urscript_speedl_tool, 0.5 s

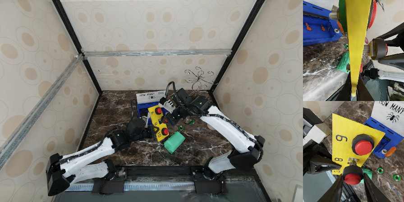R 80 589 364, -50 84 21, 60 16 78, 44. L 26 640 327, 73 50 47, 66 -68 -30, 8. Camera 883, -1 76 65, 100 1 0

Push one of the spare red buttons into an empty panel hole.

speedl(in_tool([0.000, 0.000, 0.001, 0.01, 0.00, 0.00]), a=5) # right
rq_move(171) # right
speedl(in_tool([0.000, 0.000, 0.000, 0.00, 0.00, 0.00]), a=5) # left
rq_move(255) # left
